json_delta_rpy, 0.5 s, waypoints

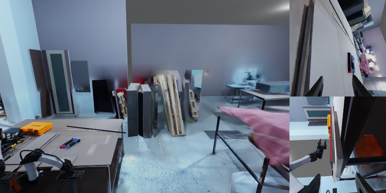R 61 100 13, 88 46 -8, -8 -2 -100, 55. L 475 480 131, 71 -66 -27, -9 -46 88, 46. Camera -1054 -956 1041, 97 -4 -24, -4 -100 0

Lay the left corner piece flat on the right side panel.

{"right": {"position": {"x": -0.3, "y": 0.1, "z": 0.0}}, "left": {"position": {"x": -3.8, "y": 3.5, "z": -19.7}, "rotation": {"roll": 0.8, "pitch": 1.9, "yaw": -0.2}, "grip": 0.50}}
